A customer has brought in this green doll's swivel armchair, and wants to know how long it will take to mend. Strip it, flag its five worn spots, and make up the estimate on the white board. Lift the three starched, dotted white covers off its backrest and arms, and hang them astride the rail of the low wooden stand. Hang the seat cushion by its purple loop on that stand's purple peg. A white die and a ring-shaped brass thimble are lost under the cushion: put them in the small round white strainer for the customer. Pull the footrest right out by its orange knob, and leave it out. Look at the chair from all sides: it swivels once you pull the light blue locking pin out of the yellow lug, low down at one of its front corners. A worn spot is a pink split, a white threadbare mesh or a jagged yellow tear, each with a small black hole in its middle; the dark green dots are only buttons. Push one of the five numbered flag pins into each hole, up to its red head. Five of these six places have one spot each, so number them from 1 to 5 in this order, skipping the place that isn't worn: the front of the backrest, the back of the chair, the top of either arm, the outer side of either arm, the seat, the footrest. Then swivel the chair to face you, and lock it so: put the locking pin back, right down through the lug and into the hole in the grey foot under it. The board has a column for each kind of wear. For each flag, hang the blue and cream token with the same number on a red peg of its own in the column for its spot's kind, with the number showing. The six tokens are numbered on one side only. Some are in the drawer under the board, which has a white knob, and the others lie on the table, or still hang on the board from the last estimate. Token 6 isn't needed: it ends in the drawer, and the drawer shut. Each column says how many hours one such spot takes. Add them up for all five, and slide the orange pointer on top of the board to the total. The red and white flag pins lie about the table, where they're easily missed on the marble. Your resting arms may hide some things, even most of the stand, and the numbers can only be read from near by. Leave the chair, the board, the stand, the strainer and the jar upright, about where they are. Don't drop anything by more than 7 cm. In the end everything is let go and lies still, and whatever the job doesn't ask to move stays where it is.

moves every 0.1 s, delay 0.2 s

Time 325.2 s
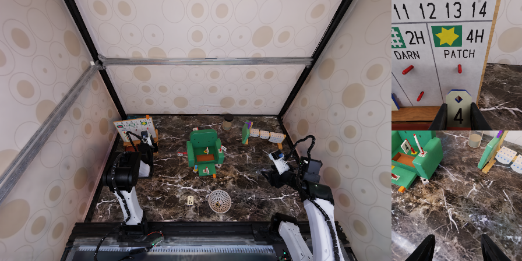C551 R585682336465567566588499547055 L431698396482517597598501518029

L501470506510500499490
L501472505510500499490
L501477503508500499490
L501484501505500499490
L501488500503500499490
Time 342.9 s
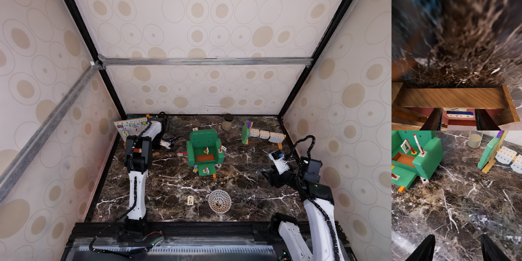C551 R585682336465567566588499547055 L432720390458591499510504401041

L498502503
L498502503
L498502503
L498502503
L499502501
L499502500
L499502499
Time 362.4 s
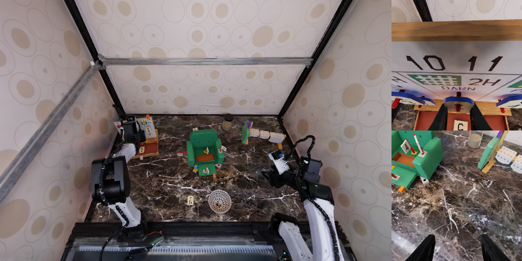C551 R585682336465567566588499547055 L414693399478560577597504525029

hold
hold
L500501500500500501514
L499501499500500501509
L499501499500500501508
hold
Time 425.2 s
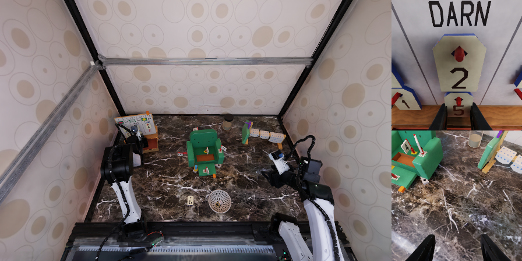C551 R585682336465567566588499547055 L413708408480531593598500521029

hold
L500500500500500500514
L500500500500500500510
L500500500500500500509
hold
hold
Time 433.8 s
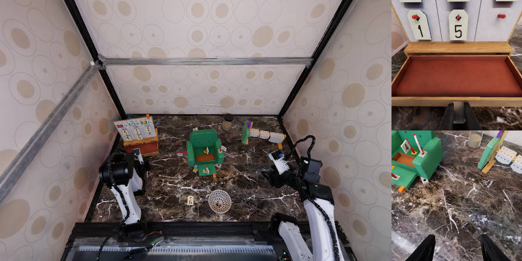C551 R585682336465567566588499547055 L420720375481537591598499521014

L501500493
L501500493
L501500494
L501500497
hold
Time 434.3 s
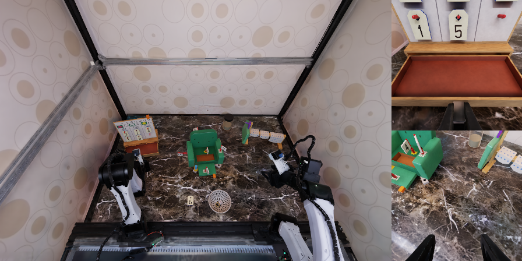C551 R585682336465567566588499547055 L420719373481537591598499521014

hold
hold
hold
L500501500500499499521
L500501500500499499521
L500500500500499500517
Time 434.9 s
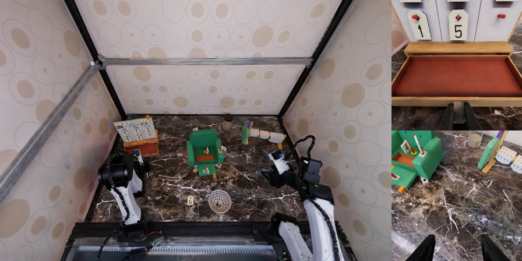C551 R585682336465567566588499547055 L420719373481538591598499521016

L499499501
L499498502
L499498502
L499498502
L499498502
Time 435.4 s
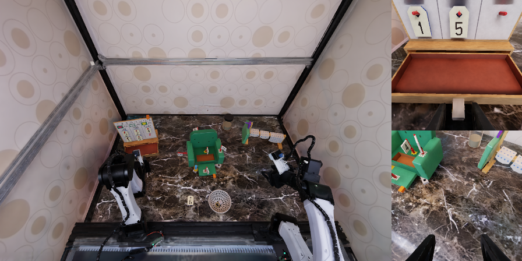C551 R585682336465567566588499547055 L420720372480539590598499522034

L500498502
L500498502
L500498502
L500498502
L500498502
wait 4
L501500494498500499518
L502501487496500499518
L507497472493501498510
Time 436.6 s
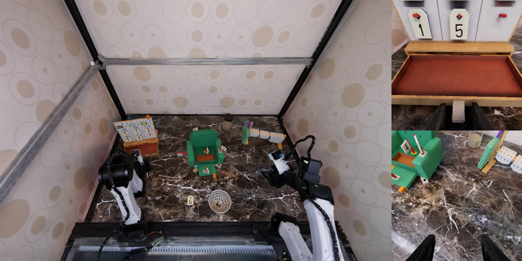C551 R585682336465567566588499547055 L420719373480538590598499522042

L511495458491501497500
L518499456488504493500
L523508460485506490500
L527519465481507487500
L530528465477508485500
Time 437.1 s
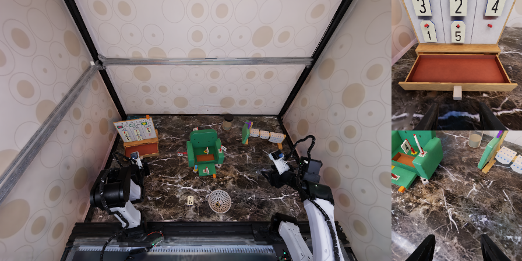C551 R585682336465567566588499547055 L424710363482539590598498520052

L531532464476508485500
L531532463475508485500
L532530463474507485500
L533527463474507485500
L534522462473506486500
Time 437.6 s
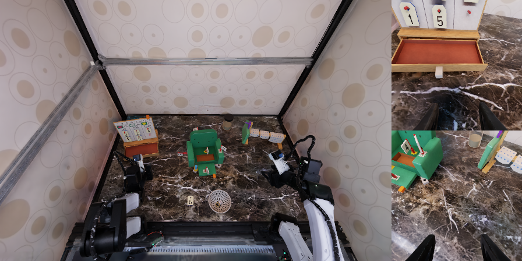C551 R585682336465567566588499547055 L434712354497554584599488512052

L534519461472505486500
L536517457469504487500
L537517453467503488500
L542516449464502491500
L544514446462501494500
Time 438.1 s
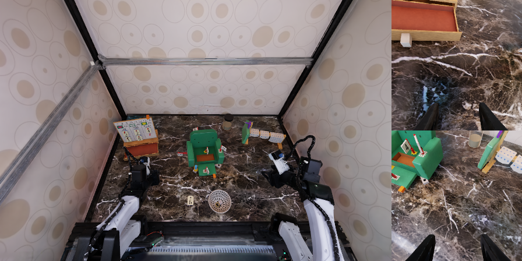C551 R585682336465567566588499547055 L448712345514572568597476505052

L545511445461500499500
L541510445462498503500
L539510445463497508500
L537509446465496512500
L535507449468496517500
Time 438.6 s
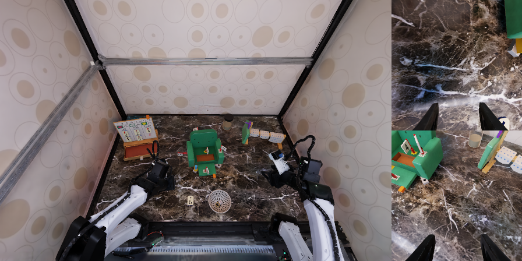C551 R585682336465567566588499547055 L472712330524591534597474501052

L532505452472497520500
L524504459478497520500
L517504465483497519500
L507503475488498515500
L501503482491499512500
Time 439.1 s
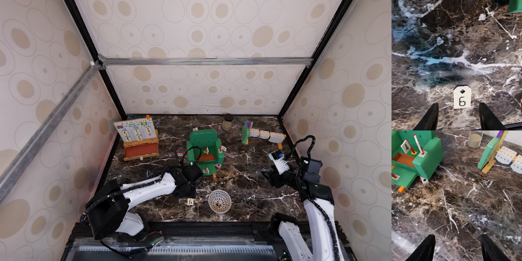C551 R585682336465567566588499547055 L494712316511599506599489499052

L492503488494498510500
L487503490494497509500
L485503491495497508500
L485503491495497508500
L486502492495498507500
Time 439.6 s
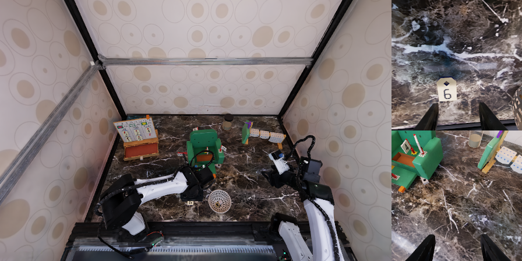C551 R585682336465567566588499547055 L498712314507600503600493498052

L486502492495498508500
L487502493496498507500
L490502494497499505500
L492501496498499503500
L495501498
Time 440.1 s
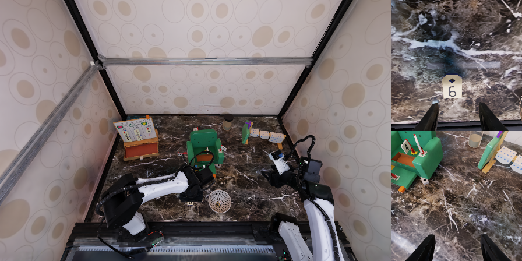C551 R585682336465567566588499547055 L496712313502600499600498500052

L498501499
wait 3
L499507500
L499514500
L500513500
L501515501
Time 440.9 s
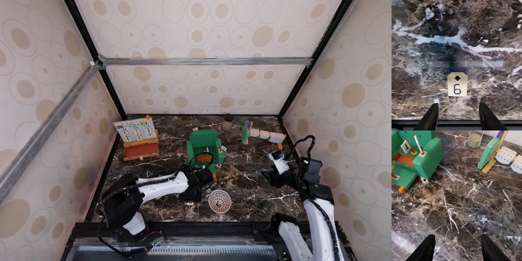C551 R585682336465567566588499547055 L494713312500600498600500501052

L503514502
L503514502
L503513501
L503512502
L503510501
